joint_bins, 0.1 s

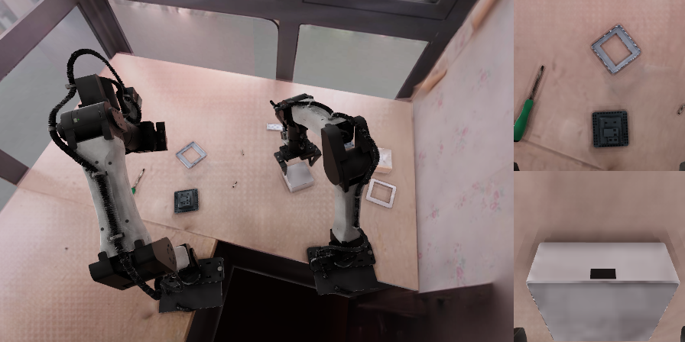R joints 16 116 87 -78 0 2, 297 -142 59, -28 -7 -96, 25 -97 0, 94. L joints 14 77 99 -84 7 12, 277 277 310, 48 -1 -88, 0 -100 1, 94. Camera -142 23 865, 48 -3 -88, -10 -99 -2

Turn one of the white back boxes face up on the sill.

128 128 127 128 128 128 255 128 128 128 128 128 128 255
